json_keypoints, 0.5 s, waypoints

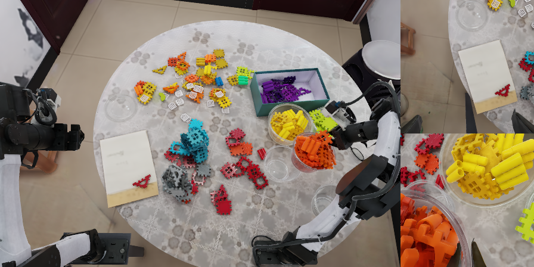R 348 -445 163, 21 49 -85, 60 -75 -29, 9. L 272 346 314, 45 -2 -89, -1 -100 2, 92. Camera -17 -10 927, 44 -2 -90, 1 -100 2
{"right": {"points": [323.7, -503.5, 264.4, 339.8, -433.9, 167.0, 357.0, -455.1, 158.8]}, "left": {"points": [217.7, 348.9, 420.6, 271.5, 290.6, 314.6, 272.3, 402.3, 312.5]}}

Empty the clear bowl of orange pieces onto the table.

{"right": {"points": [315.8, -420.7, 289.5, 335.0, -352.5, 192.2, 348.4, -366.5, 187.1]}, "left": {"points": [217.5, 348.9, 420.5, 271.5, 290.6, 314.6, 272.4, 402.3, 312.6]}}
